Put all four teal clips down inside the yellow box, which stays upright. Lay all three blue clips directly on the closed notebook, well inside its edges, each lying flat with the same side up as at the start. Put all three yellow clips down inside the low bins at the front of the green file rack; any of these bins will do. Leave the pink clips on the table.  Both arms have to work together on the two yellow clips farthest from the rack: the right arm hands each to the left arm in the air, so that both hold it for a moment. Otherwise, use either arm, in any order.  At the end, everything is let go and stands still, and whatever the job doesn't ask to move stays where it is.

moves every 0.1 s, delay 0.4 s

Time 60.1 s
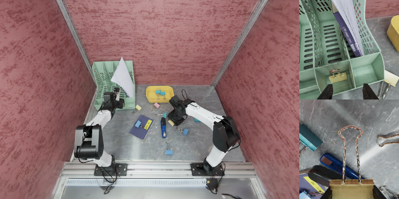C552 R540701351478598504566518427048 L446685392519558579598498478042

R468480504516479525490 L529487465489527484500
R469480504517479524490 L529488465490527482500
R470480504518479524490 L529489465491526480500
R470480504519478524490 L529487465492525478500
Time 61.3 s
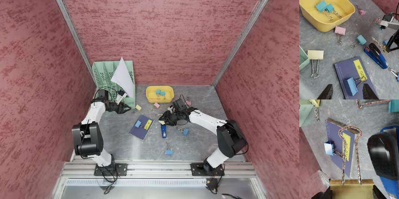C552 R520696351429570508568570478048 L466676368581551529554456428042

R472487494522477522490 L518484486500506483500
R473486494523477522490 L516486488500505486500
R473483495524477522490 L513487491499503489500
R473482495525477522490 L512487492499502490500
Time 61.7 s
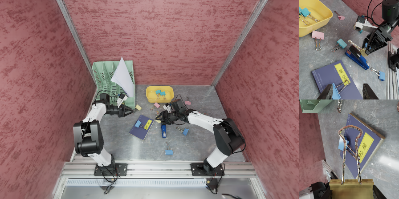C552 R514694352418557506557582501048 L472675361592535519536447423042

R474481495525477522490 L511486493500502491500
R474479495526477522490 L511486494500502492500
R474475496527477523490 L511487494499502492500
R473471497528477524490 L511488492497502492500
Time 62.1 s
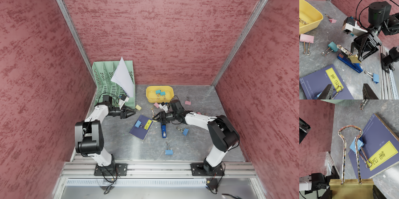C552 R507692353410544500543587523048 L476675359595528516529444422042

R476473496528478523490 L508488492497502493500
R479477494526479521490 L505487494498502494500
R483481492523480519490 L503487494499502494500
R485484492521482518490 L503487493499502494500
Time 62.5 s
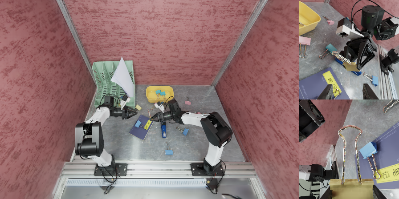C552 R500691353405530491523586546048 L479676358596525515527443422042

R487486492520483516490 L503488493499502494500
R488488492519484515490 L503488492499503495500
R489487492518485515490 L502490493499502496500
R490488491517486514490 L501493495499502497500
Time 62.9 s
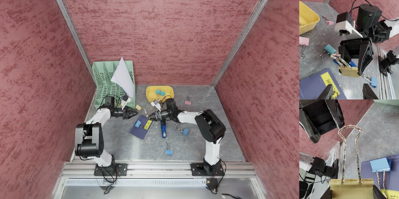C552 R495688354404520482504578562048 L480675359596524516527443423042

R492487491516486513490 L501495498
R493486492515487513490 L500497499
R495487493513489511490 L500498501
R497491492510491509490 L500498502
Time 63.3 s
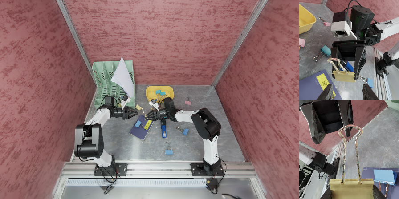C552 R492687353404514475492570571048 L480673357597520514523440423042

R499494492508493507490 L499498503
R499495492507493506490 L499499502
R499496493506494505490
R499497493506494505490 L500502501
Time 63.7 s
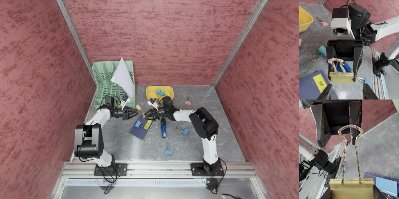C552 R490685353405511470484564575048 L481673356597519513522439424042

R499497495505495504490 L500502501
R499498497504497503490 L500502501
R500498499502498502490 L500502501
L500502501
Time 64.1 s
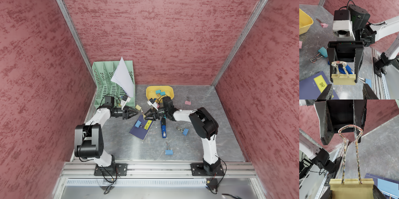C552 R490684353406510468481562576048 L481672357597519513522441422042

hold
hold
L500502500
L500502500
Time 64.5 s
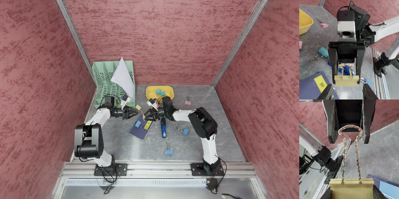C552 R490683351407508465476558578048 L481672357597519513522441422042

L506505501499499501500
L512507503500498502500
L513508502500498503500
L511504504502497503500
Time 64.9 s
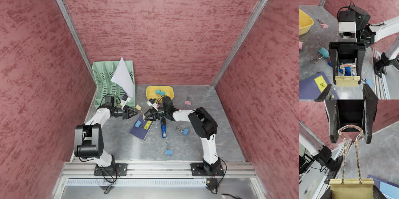C552 R490683351407508465475557578048 L481672357597519513522441422042

L508500507503497502500
L508501506502497501500
L508502505502498501500
L506501504502498501500
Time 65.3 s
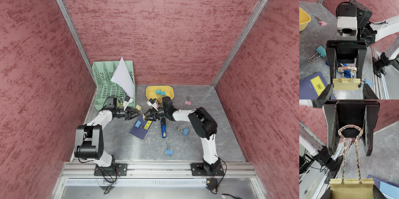C552 R490683351407508465475557578048 L484674356597520512522440423042

L505501504502498501500
L506502503
L505503502
L503502502
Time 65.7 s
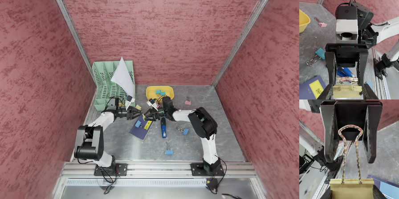C552 R490683351407508465475558578048 L487674357597520512522440423042

L500501503502497501500
L499501502502497501500
L499502501
L499501501
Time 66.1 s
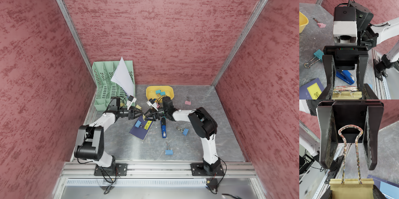C552 R490683351407508465475558578048 L490674357597519512521440423042

hold
hold
hold
L500502500500500500460
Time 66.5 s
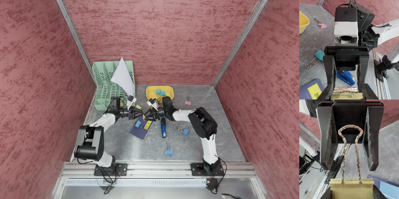C552 R490683351407508465476558578048 L490674358597519513522440423042

L500501500499500500460
L500500500499501500481
L500500499500501500486
L500500499500501500486
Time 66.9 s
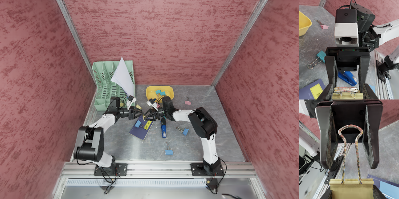C552 R490683351407508465476558578048 L489674358597520515524442422031

L500500500500501500486
hold
hold
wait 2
R500499500500500500518
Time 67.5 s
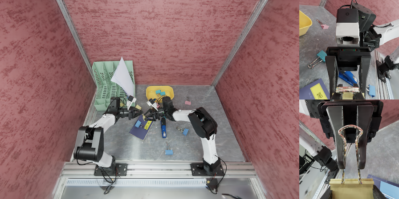C552 R490683351407508464475558578048 L489674358597520515524442422015

R500499500500500500518 L500499500
R500499499500500500513
hold
R511499502499501499500 L491494505502497501490
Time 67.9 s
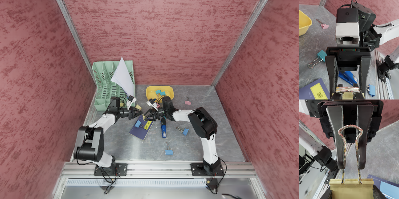C552 R489683351407508465476558578052 L489674358597520515524442422015

R522499504498502498500 L481491508504493504490
R534498505499507495508 L473490513504488508490
R544496505501511494508 L467491518504482512490
R547491499504515491505 L467492521503478515490
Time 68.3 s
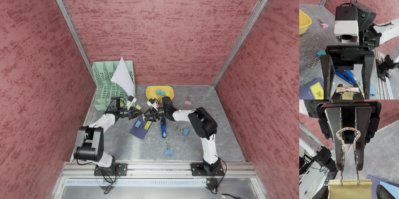C552 R489684351407508465476559577065 L489675358597521515524442422015

R543491494507517489500 L468495523501475517490
R541497490507518485500 L467500526500474518490
R541504489506518482500 L464503528500472518490
R543510491505517479500 L461503531501471517490
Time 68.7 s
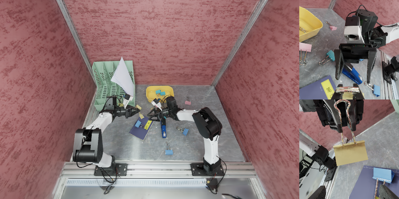C552 R499685354405513473487563576072 L483672362594525524535445424015

R545513491504517477500 L459501533503470517490
R546516489504515475500 L459501534504471516490
R547518487503513474500 L459501535505471516490
R546515488503511473500 L458501537506470516490
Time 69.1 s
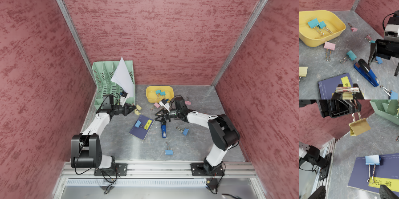C552 R511682352404527492510559580073 L475673368582539543557455432015

R546512490503509473500 L458501538506470516490
R547512489503507472500 L457501538507470515490
R547509489503505471500 L456502539508469514490
R547508488503502471500 L459502536508471513490
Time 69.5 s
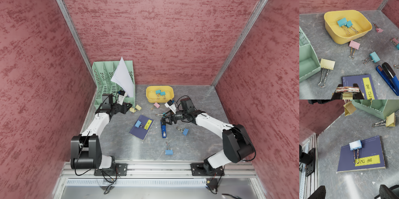C552 R523683350412547508535550579073 L467676376563550559577466447015

R547509487501500471500 L461501533508472511490
R547512486499498470500 L464499529508475509490
R547514484498496470500 L467498526509477508490
R546515483496494470500 L471496522509480506490
